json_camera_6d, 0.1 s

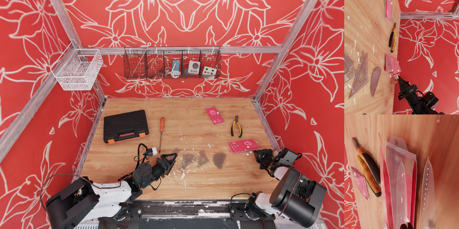R 465 210 896, -14 -23 96, 11 96 25, 1. L 8 217 788, 75 -40 53, 13 -69 -71, 59. Camera 875, -1 -64 -77
{"right": {"position": [0.465, 0.210, 0.896], "rotation": [0.985, -0.138, 0.106, 0.109, 0.963, 0.245], "gripper": 0.001}, "left": {"position": [0.008, 0.217, 0.788], "rotation": [-0.646, -0.604, 0.467, 0.134, -0.692, -0.709], "gripper": 0.059}}

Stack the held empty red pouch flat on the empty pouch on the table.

{"right": {"position": [0.464, 0.212, 0.896], "rotation": [0.985, -0.130, 0.113, 0.100, 0.966, 0.238], "gripper": 0.000}, "left": {"position": [0.008, 0.216, 0.786], "rotation": [-0.645, -0.604, 0.468, 0.129, -0.690, -0.712], "gripper": 0.060}}
